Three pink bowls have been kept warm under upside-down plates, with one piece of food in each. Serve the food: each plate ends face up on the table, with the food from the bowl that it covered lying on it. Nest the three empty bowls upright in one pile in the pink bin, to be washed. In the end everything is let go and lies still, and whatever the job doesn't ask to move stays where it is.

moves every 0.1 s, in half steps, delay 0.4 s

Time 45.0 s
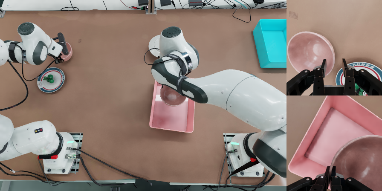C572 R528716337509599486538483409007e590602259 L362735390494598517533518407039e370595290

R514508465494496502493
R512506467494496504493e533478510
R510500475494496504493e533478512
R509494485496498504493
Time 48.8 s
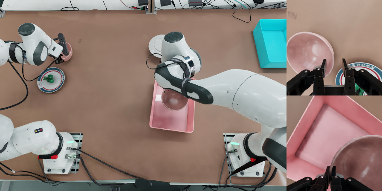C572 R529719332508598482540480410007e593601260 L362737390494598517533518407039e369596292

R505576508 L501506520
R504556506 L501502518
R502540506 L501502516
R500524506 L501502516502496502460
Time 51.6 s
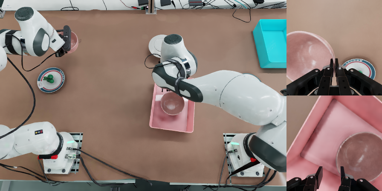C572 R527724337502599483543484411049e590603263 L382711385497599516504516401007e380589270

R529454544495474538500 L585486426498524498493
R523456544495476540500 L583488426498524498493
R519460543497476540500 L581488426498524498493
R519466545499476538500 L581488426496524498493
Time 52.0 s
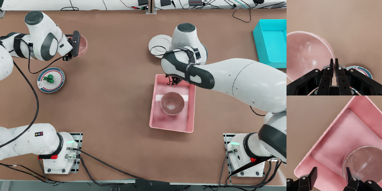C572 R533719347492598483557490418056e596600269 L396712379499599515493515401007e382589265

R517472545501476538500 L581488428496526498493
R517476547503476538500 L579488429498526498493
R517480547503474536500 L579490429498526498493
R517482549503474536500 L577492429498524498493
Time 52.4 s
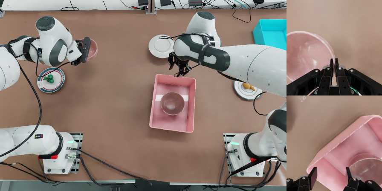C572 R538715356478596481567500425056e602597274 L408711372500599514483514403007e384589261

R516486551505474536500 L577492429498524498493
R516490559508476535500e500516550 L575490429498524498493
R516498563508476533500 L575490431498524498493
R515506565508476533500 L573490431498524498493
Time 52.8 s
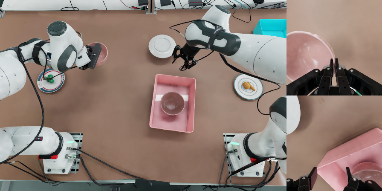C572 R543714366461590480574518436056e605597280 L424711365503599514470514406007e385589258

R513514567510476531500 L573490433498524498493
R515520569512478531500 L575490435498524498493
R513526569512478529500 L577488437498524498493
R513526567514478529500 L580488441498524496493
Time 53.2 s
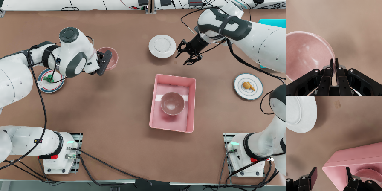C572 R546712373448583480576535444056e606599286 L436711358504599513461514409007e386589256

R513526567514478531500 L582488444496524496493
R513526567514478531500 L584492444496524496493
R513526567516480531500 L586496444496524496493
R513528567516480531500 L588500444494524496493
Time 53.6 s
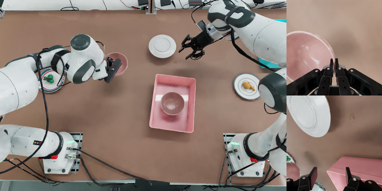C572 R551715384434573481572554457056e604604296 L449711350506599513449514415007e387589255

R513528567516480533500 L590502446494524496493
R511528565516482533500 L590502448494524496493
R513528567518482533500 L590502452496524498493
R513528565518482533500 L589502454496524498493
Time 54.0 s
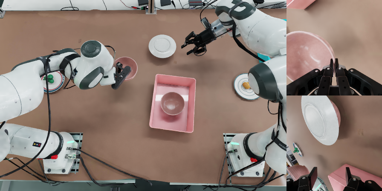C572 R555718394424562482565570469056e604612306 L462710343508599513439515422007e388589255

R513528565520484533500 L589504456498524498493
R514528563520484533500 L589504456498524498493
R514530563520484531500 L589504456498524500493
R512532561520486531500e551600574 L589504456500524500493
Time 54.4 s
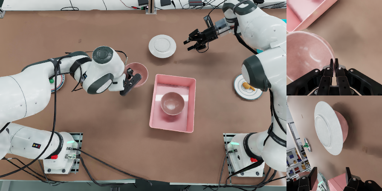C572 R559722404415550484552583482056e607621317 L475710335511599511431515430007e389589258

R506536559518486531500e551606570 L591504456500524498493
R498540556516488531500 L591502454498524498493
R485544539508488529500 L591502454498524498493
R470550522502490526500 L591502454498522498493
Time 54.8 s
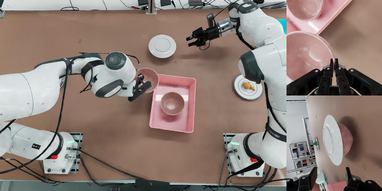C572 R562726412409539486540591494056e611631326 L486710329512599510424516437007e392590262

R456548505498490522500 L593502454498522498493
R448542494497490518500 L592502452498522498493
R459526491495490512500 L567500465498516500493
R463514491495490510500 L558502468498516500493
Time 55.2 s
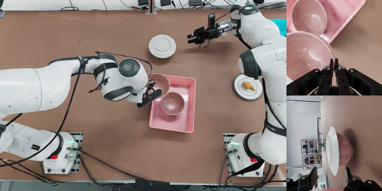C572 R564731421404526487526596503056e617643334 L499711323514599510417517447007e395591270

R468506492495492508500 L550502471498514502493
R471502490495492508500 L546500473498514502493
R477504490496494506500 L536498476498510502493
R477504488496494504500 L527506482498508502493
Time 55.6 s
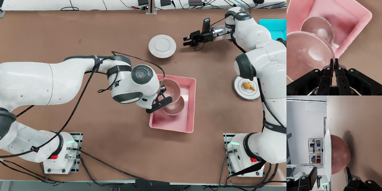C572 R558738421403518486518598504056e618653337 L513712317517598509412519456007e400594278

R477504490496494504500 L517510489
R477504490496494502500 L511514493
R477504490496494502500 L508514495
R477506490496494502500 L508512495
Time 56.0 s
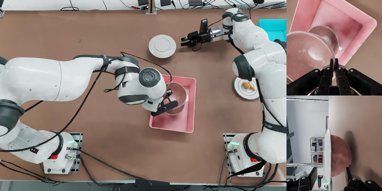C572 R555739421402516485516599504056e618655337 L519713314518598507410520461007e403596282

R477506490496494500500 L510510495
R475508490496494500500 L511510493
R477508490496494500500 L510506495
R479510490496496500500 L508500495
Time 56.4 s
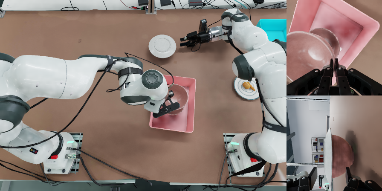C572 R553738421402515485515599504056e618655337 L520716313517598507410519462007e405598285

R481510491496496498500 L508496497
R483512491496496498500 L506492498
R483510491496496498500 L504490498
R485510491496496498500 L504490498
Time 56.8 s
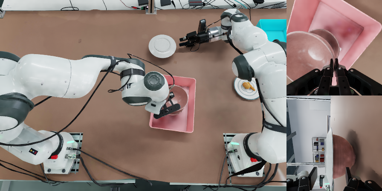C572 R552738420402514485514599504056e617655337 L521718312517598507409518462007e406599286

R486510493496496498500 L504490498
R490508495 L502492498
R496504500 L498494498
L496496498
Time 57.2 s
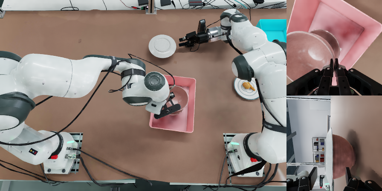C572 R551738420402514485514599503056e617655337 L522719312517598506409518462007e406600287

R504498502 L496498498
R506498502 L496498498
R506498502 L496498500
R504500500 L496498500
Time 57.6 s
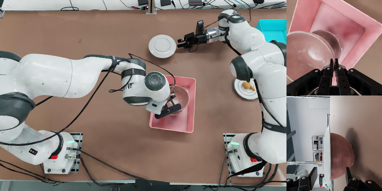C572 R549739419403515483514599503056e616656337 L522718312517598507409518462007e407600287

L494498502
L494498502
L494498502
R482500495 L492524501
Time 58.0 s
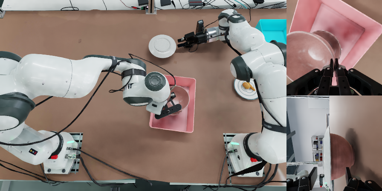C572 R550739420403515483515599502056e616656337 L523718312517598506409519462007e407600287

R465500489 L492550501
R453500489 L492574501
R445500490 L496592500
R450500493 L504592494
R458498495 L511586491
R470498498 L513568491
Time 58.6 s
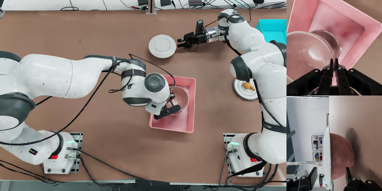C572 R548739419403515482515599502056e616656337 L521720312517598508409518463007e407600287

R478496500 L515552493
R484494501 L512536497
R488494501500504504500 L512528499
R488492501500502506460 L512522499
